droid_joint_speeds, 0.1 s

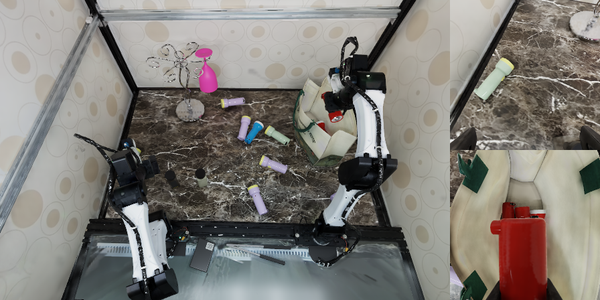R joints -2 108 125 -82 1 -13, 415 -326 277, 42 -3 -91, 15 -98 10, 34. L joints 20 34 42 -48 3 3, 206 377 201, 72 23 -65, 30 -95 0, 91. Camera -178 44 985, 49 3 -87, 3 -100 -2

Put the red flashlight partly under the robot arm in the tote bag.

[-0.01, -0.04, -0.12, 0.10, 0.01, 0.01, 1.00, 0.00, 0.00, 0.00, 0.00, 0.00, 0.00, 0.03]
